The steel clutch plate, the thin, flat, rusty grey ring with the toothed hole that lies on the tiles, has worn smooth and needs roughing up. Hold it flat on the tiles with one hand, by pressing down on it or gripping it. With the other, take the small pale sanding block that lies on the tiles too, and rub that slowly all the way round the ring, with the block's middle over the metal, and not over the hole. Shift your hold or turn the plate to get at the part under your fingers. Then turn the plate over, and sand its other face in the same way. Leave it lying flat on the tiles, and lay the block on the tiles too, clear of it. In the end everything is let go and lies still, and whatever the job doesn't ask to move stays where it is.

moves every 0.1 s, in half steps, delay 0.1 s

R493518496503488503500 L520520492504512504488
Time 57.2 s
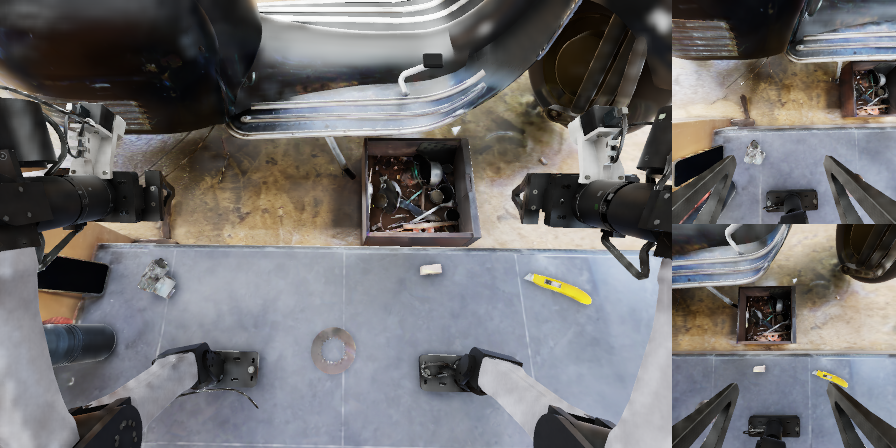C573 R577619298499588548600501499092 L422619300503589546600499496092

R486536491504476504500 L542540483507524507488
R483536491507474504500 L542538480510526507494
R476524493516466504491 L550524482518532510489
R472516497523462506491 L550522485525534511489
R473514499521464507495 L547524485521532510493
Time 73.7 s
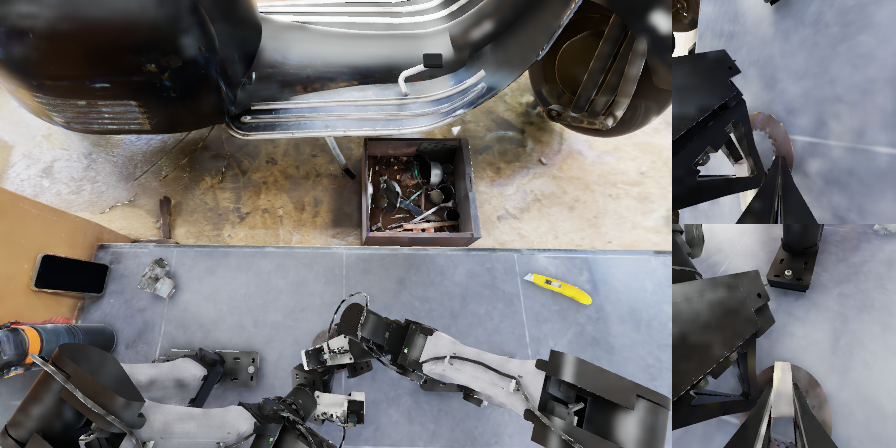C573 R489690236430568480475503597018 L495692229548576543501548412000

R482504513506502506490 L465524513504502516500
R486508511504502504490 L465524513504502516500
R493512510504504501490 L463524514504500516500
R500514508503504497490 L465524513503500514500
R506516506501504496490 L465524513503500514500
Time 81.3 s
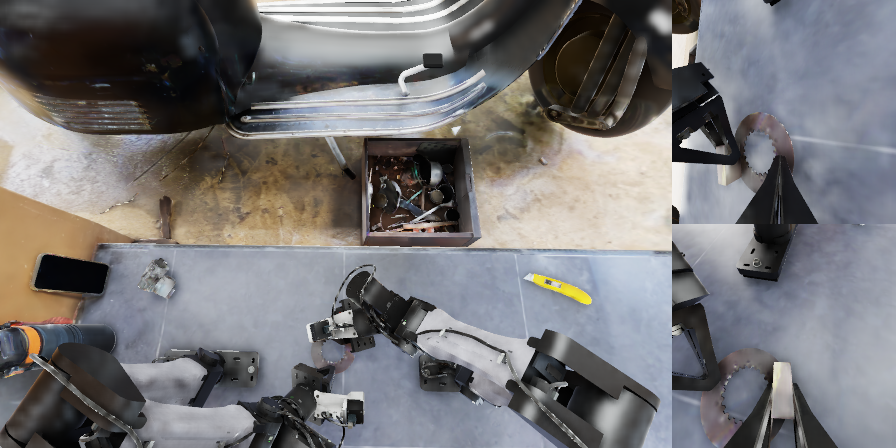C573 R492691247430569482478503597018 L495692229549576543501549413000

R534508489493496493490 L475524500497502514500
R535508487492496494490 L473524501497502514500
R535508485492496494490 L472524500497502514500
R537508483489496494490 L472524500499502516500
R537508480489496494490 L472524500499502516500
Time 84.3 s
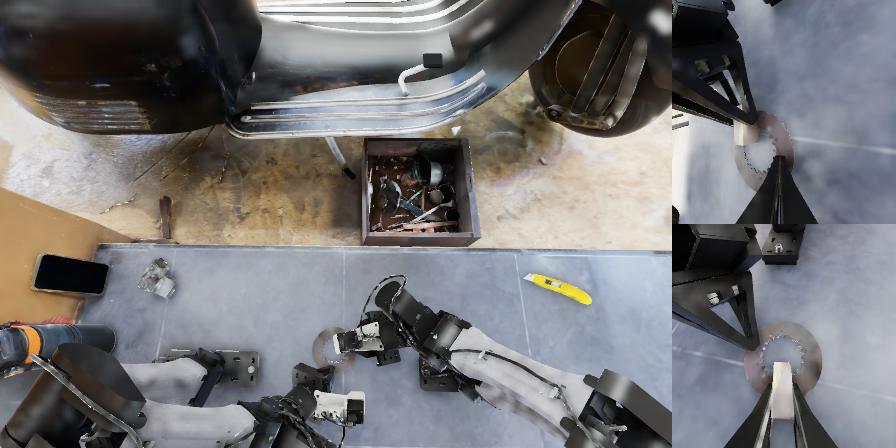C573 R504691239430568479480510597018 L495692229549576543501549413000

R510506459493496501490 L472524500499502516500
R507506459493496501490 L472524500499502516500
R507506459494496503490 L472524500499502516500
R509506466493498501490 L472524500499502516500
R510506470493496501490 L472524500499502516500
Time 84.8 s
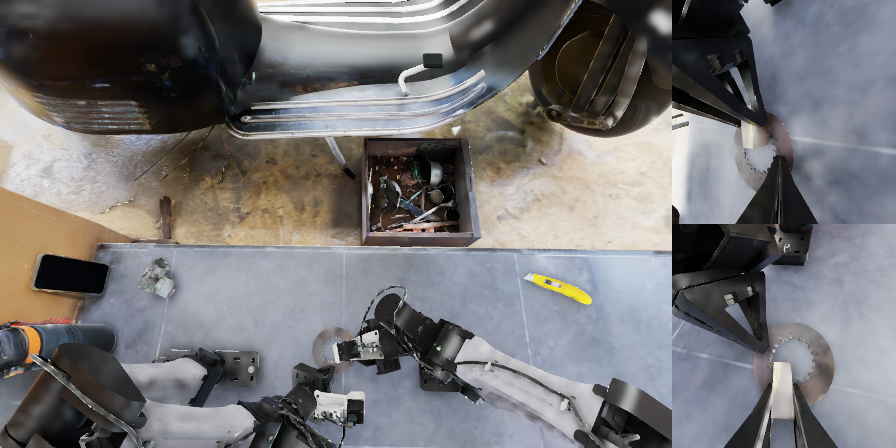C573 R503691236429568480480508598018 L495692229549576543501549413000

R511506475490496501490 L472524500499502516500
R511506475490496501490 L472524500499502516500
R511506475490494501490 L472524500499502516500
R511506475490494501490 L473524499499502516500
R510506473493494501490 L472524500499502516500
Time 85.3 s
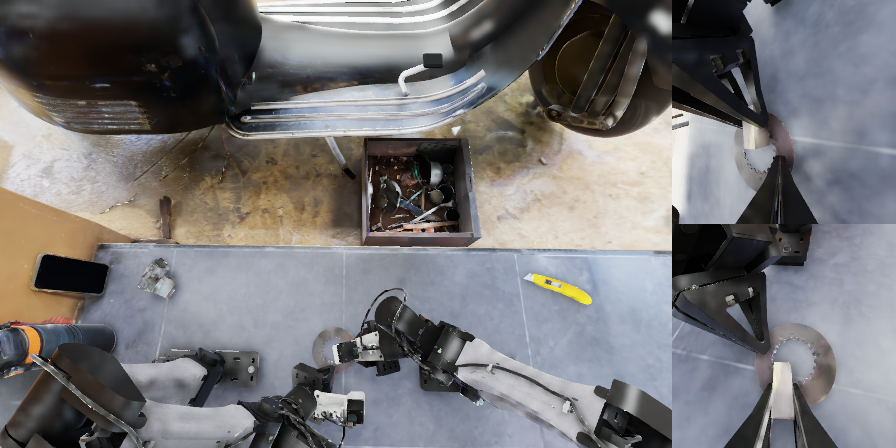C573 R503691236429568480481508598018 L495692229549576543501549413000

R511506475492494500490 L472524500499502516500
R511506475492494500490 L472524500499502516500
R511506475492494500490 L472524500499502516500
R511506475492494500490 L472524500499502516500
R511506475492494500490 L472524500499502516500
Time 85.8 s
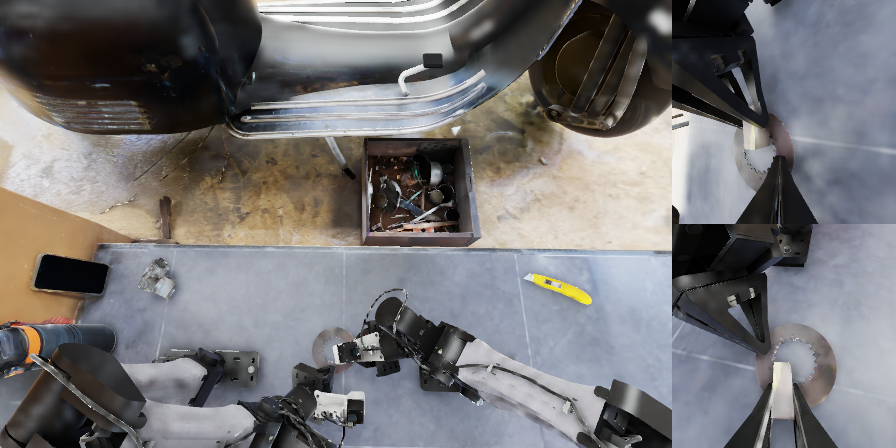C573 R503691236428567480481508598018 L495692229549576543501549413000

R511506475492494500490 L472524500499502516500
R513488493503494506490 L487510501499500507500
R514472514514492511490 L503496500501498499500
R530454524514492511490 L513486501503498492500
R537438531513490513490 L523476503503496486500
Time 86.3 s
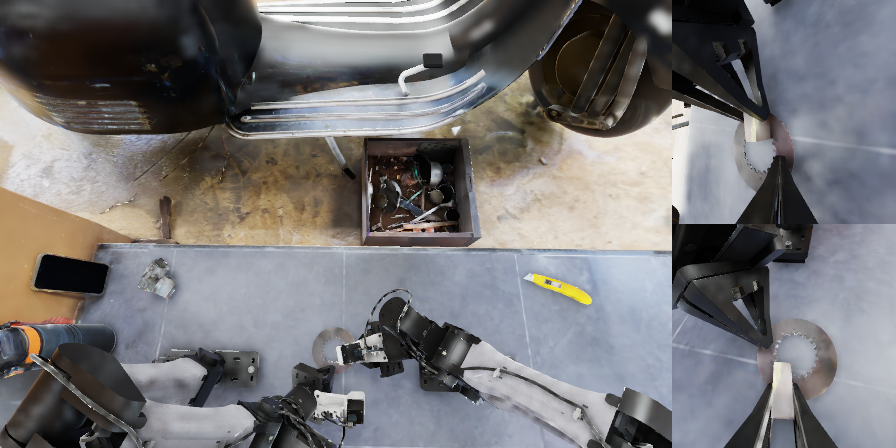C573 R508691237430569483483507598018 L495692229549576543501549413000

R517438517510486516490 L523458500503498486500
R492440503508482520490 L520438500503498489500
R475446494508478525490 L494430508500498497500
R465442501511482528490 L469424514497500503500
R458438508513484533490 L456434518497500508500
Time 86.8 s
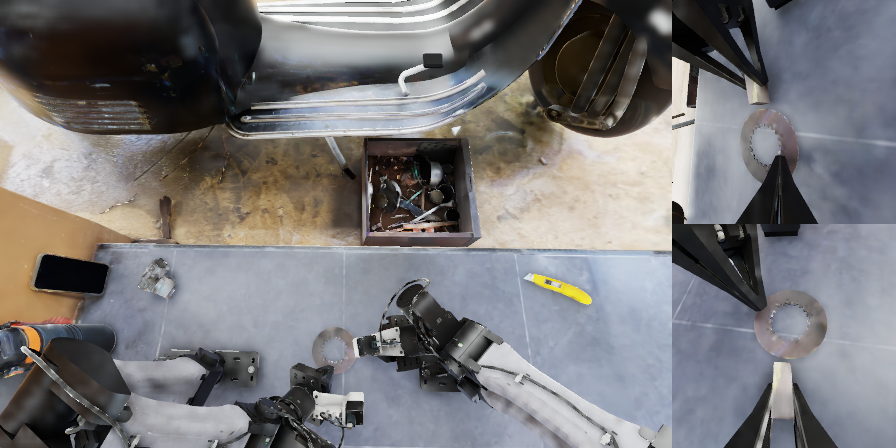C573 R515691238435574482484510598018 L492686230548577541501546411000

R453436513514486534490 L439446524497502517500
R459442513511488531490 L431452527496504524500
R467456510508492525490 L433454524494504523500
R477472506506494517490 L431454524487508527500
R486484503503496511490 L425458524484510533500
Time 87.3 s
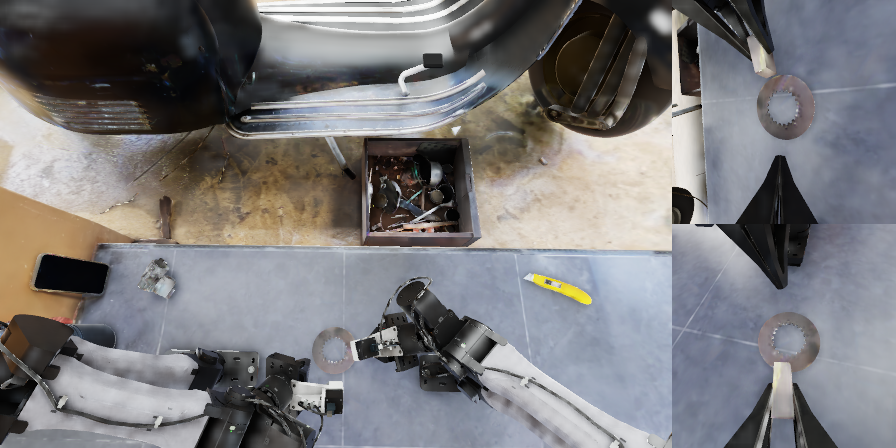C573 R511684239428567481478503597018 L480681234536586536493541409000

R492492503503498506490 L443464517487510524500
R513482499500506494490 L448470510483514525500
R533472490497510483490 L450476510476516527500
R552466485493520470490 L458474514467516524500
R572480476486530455490 L467476507462520521500
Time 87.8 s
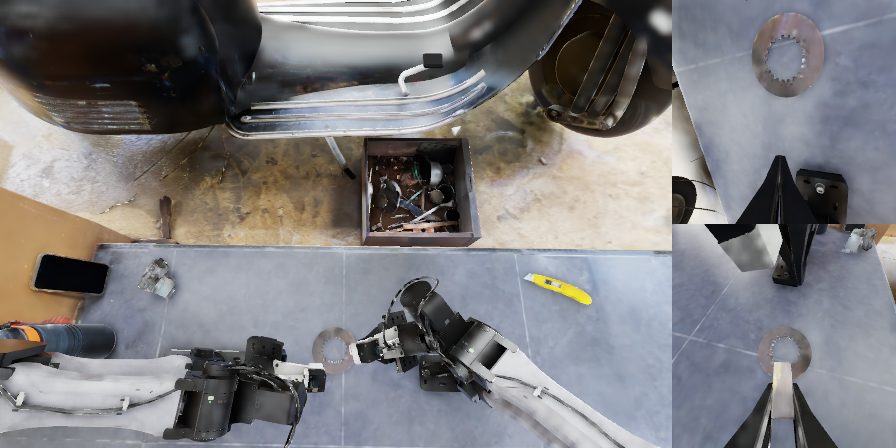C573 R511674240425564486479496598018 L466679240515597520488522403000

R581506470482540442490 L483478497456526515500
R582520469482548439490 L493482493453528510500
R569532479487556442490 L506484492450528504500
R558534496493566448490 L516482493449528497500
R541534510501572459490 L534480494451524487500
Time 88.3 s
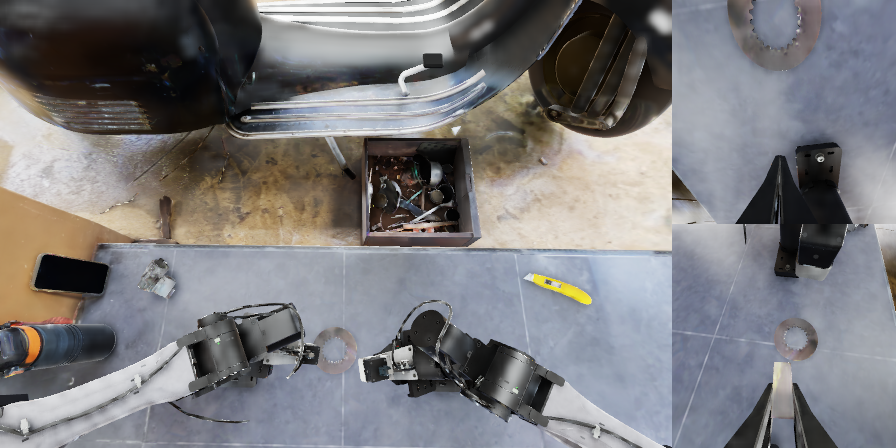C573 R517671231437578491490503599018 L463680242505599490483491402000

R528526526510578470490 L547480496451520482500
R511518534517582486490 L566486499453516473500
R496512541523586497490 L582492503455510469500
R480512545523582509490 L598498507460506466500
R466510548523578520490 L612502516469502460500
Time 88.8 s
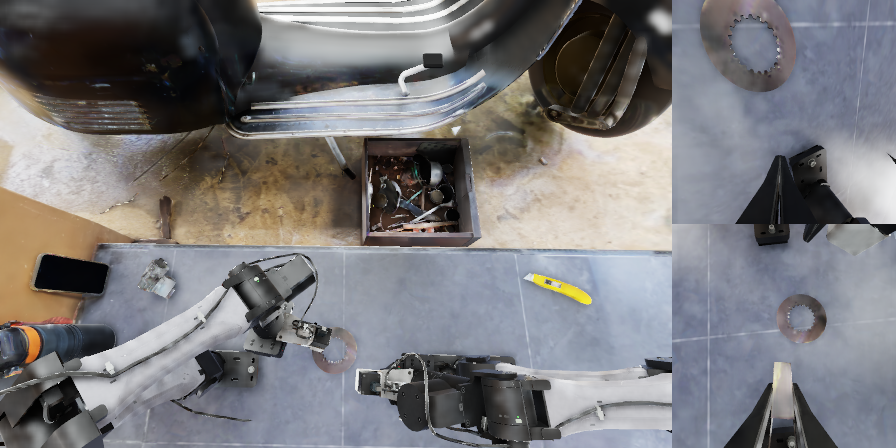C573 R517675226447584511519499598018 L472683241509588454479457412000

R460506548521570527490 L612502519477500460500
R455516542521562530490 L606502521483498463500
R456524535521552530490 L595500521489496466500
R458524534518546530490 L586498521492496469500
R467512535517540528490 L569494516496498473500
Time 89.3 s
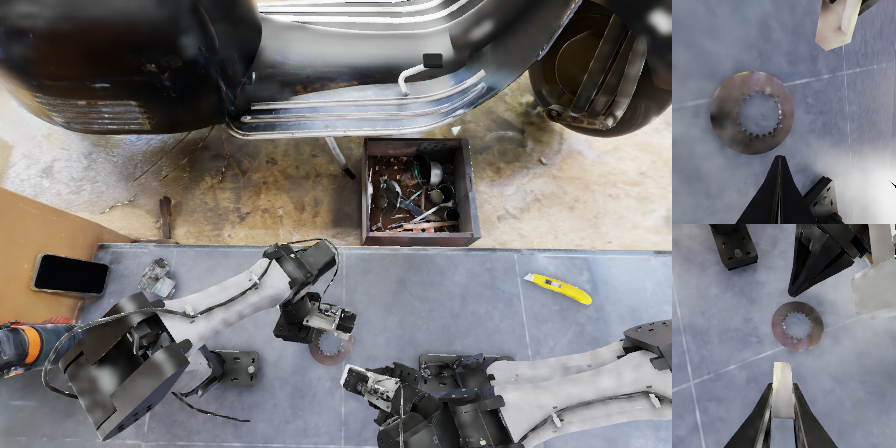C573 R510679227444578527540497591018 L485687243521580444475449418000

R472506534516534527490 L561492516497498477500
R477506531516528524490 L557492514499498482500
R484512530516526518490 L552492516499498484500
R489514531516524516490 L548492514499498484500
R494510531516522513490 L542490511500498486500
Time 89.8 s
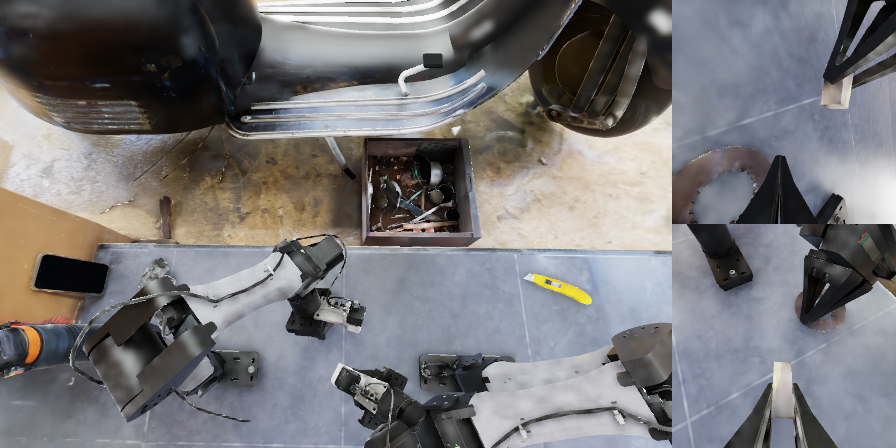C573 R503681226439572533549501587018 L491688244527576441473447419000

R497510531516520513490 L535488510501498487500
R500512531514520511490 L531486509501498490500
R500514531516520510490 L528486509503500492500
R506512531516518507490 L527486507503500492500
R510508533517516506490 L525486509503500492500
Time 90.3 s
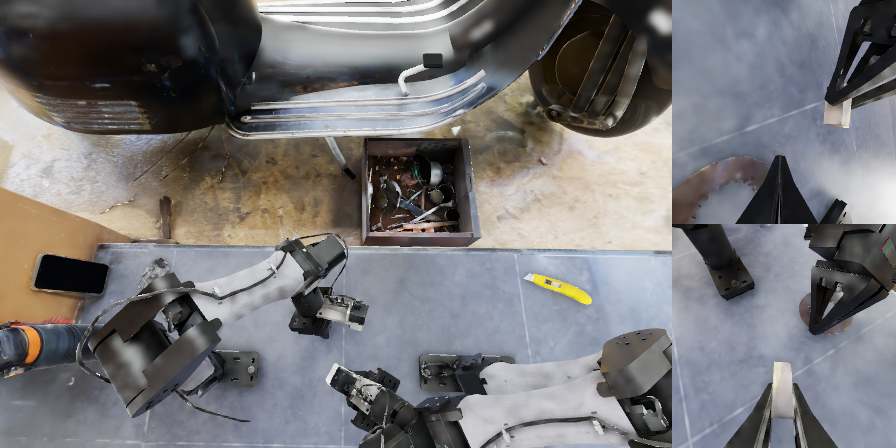C573 R500682226437569535551504586018 L493688245530576442473448419000

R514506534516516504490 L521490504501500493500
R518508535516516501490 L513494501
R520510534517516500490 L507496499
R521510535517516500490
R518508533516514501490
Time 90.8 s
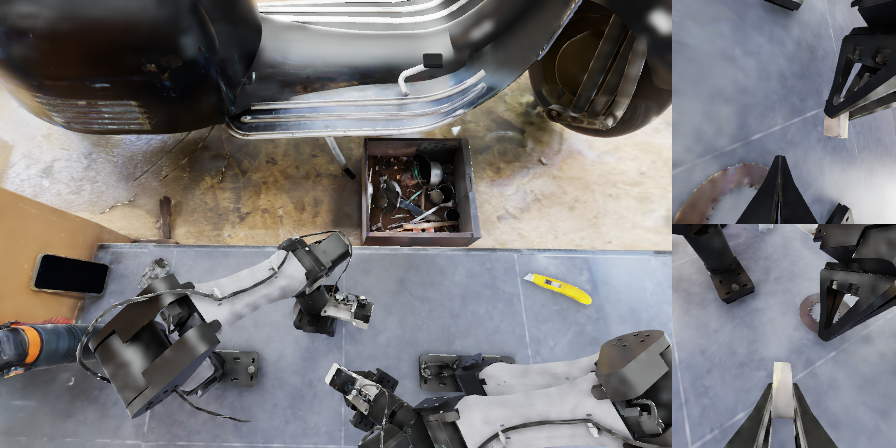C573 R501683227437568537553503585018 L495687245532575442471449419000

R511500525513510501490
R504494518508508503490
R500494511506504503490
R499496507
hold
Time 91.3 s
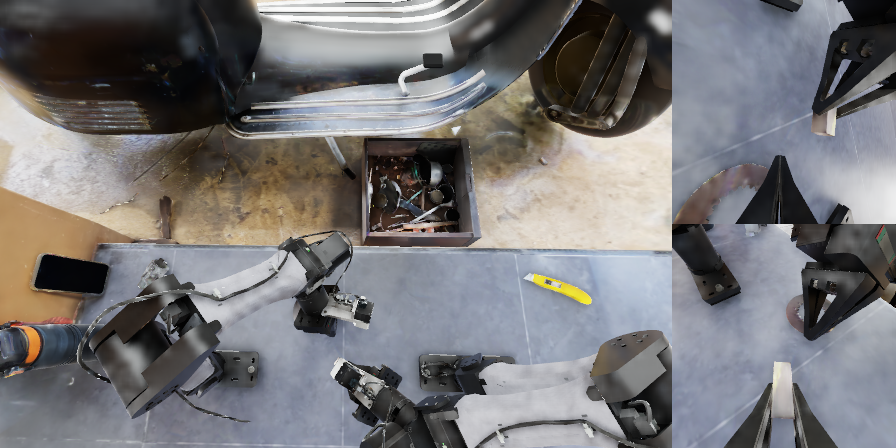C573 R502683230438565543557499582018 L495687245532575442471449419000

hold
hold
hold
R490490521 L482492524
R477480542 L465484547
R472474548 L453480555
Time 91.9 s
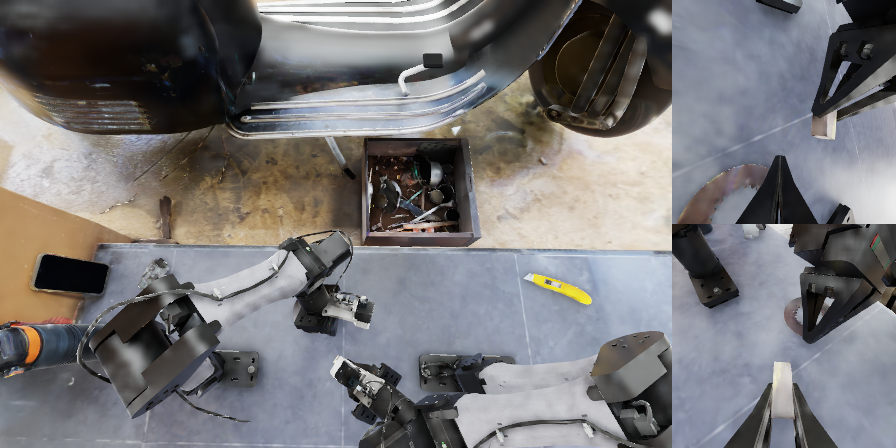C573 R501682236441565547561497579018 L495685251535575444471452417000

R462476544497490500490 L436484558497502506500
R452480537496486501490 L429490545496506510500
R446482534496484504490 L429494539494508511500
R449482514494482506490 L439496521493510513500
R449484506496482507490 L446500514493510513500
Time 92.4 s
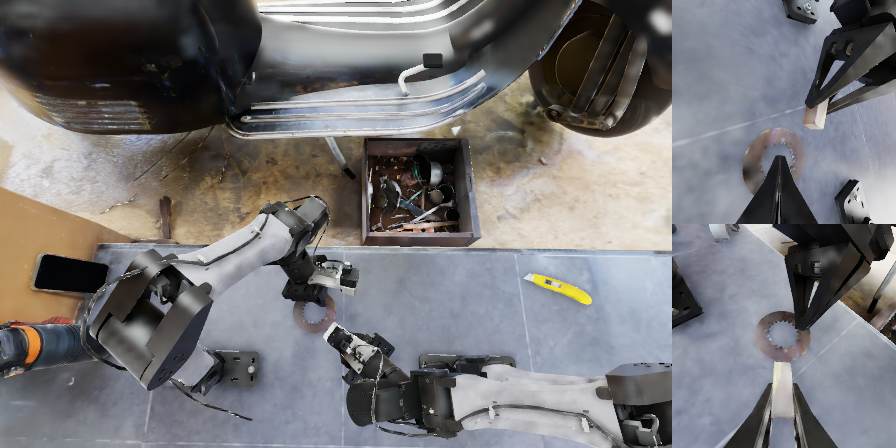C573 R499683247444567549562495578018 L489683263538575446471454416000

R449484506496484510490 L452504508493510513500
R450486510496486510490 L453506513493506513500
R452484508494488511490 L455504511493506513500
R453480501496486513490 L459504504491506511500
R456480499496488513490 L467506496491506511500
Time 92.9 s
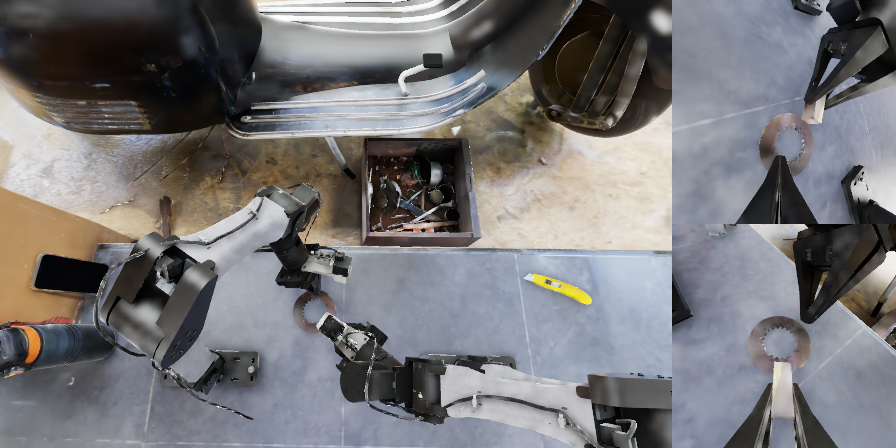C573 R496685250444568547560495580018 L486684268536575445470454417000

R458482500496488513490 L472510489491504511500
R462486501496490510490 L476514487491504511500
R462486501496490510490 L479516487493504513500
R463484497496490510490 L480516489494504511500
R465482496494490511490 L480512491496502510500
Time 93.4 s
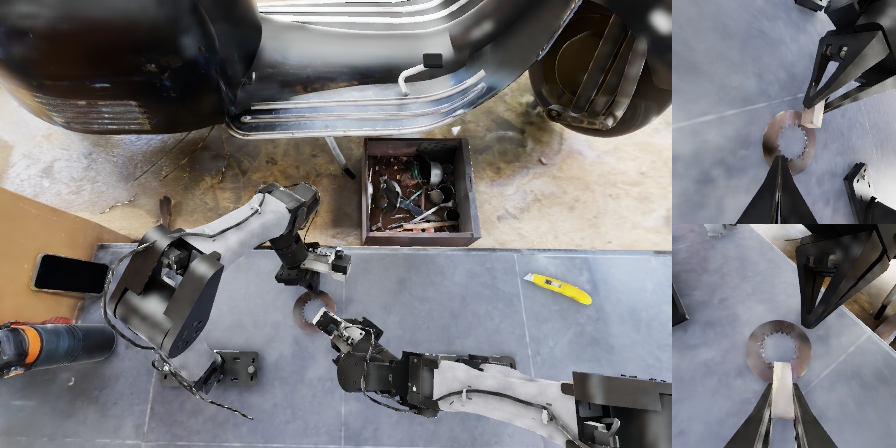C573 R494686252443568547560495580018 L486686268535574443470451418000

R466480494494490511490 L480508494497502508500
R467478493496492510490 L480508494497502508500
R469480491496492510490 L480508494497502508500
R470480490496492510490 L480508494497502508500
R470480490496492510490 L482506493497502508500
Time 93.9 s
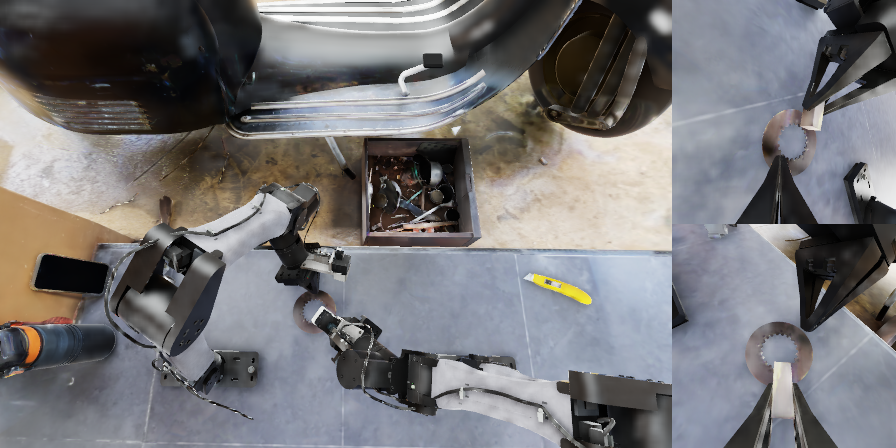C573 R494686252442567546559496581018 L485686268534575443470451418000

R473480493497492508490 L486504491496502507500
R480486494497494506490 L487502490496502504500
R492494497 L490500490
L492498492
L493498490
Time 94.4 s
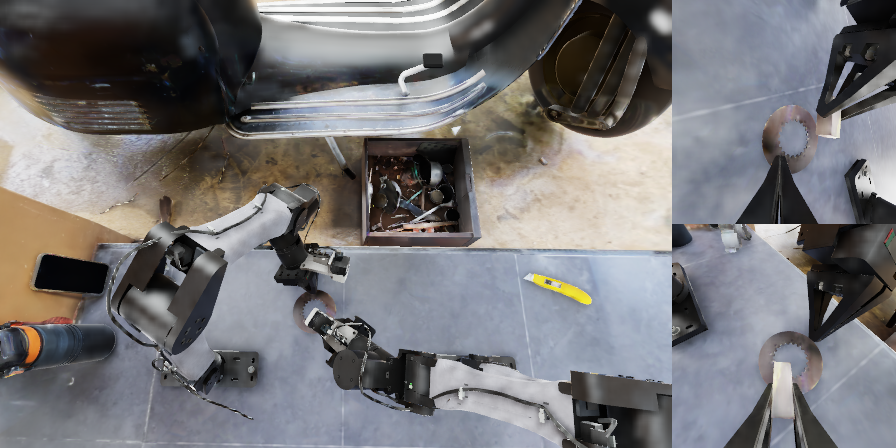C573 R490683251438566542556500583018 L484687268532576443470451418000

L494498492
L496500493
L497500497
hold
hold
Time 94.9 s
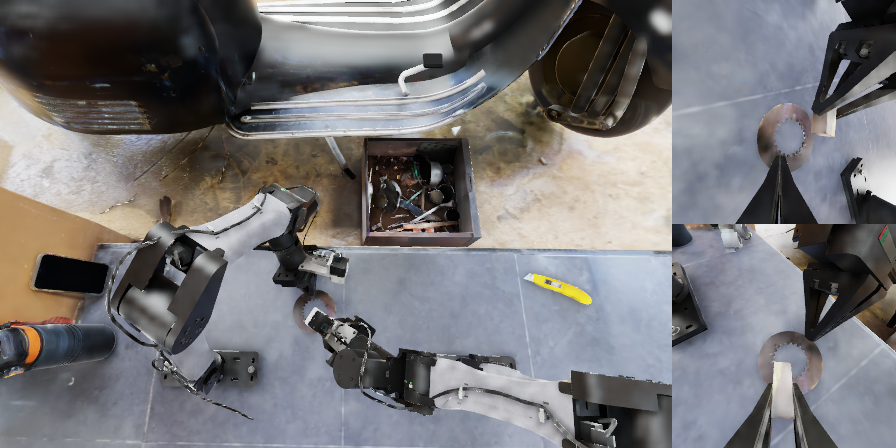C573 R490683251438566542556500583018 L484687267531575442470449419000

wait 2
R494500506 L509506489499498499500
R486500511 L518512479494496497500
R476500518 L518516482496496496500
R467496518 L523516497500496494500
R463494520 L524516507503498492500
